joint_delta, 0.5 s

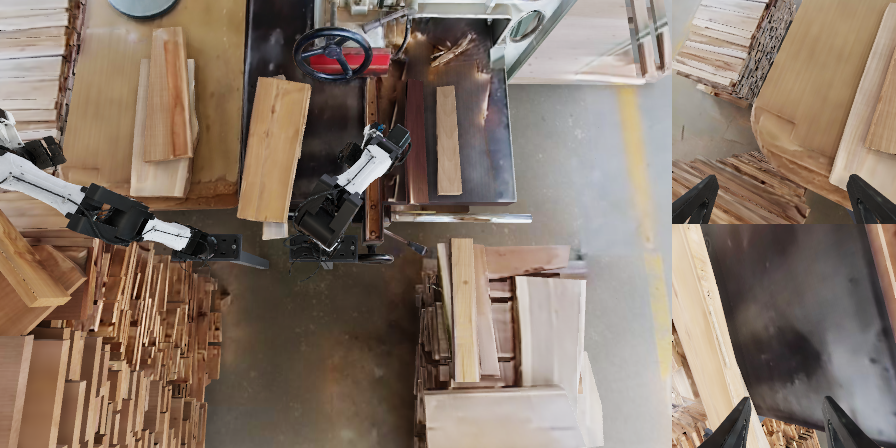R joints -37 88 53 -55 -36 -12, 258 -247 93, 35 47 -81, -31 -76 -57, 54. L joints 67 93 95 -61 18 41, 202 526 260, 47 34 -82, 39 -91 -15, 95. Camera -112 -217 1087, 17 0 -98, 1 -100 0

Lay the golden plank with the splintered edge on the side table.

R619418291823355674492
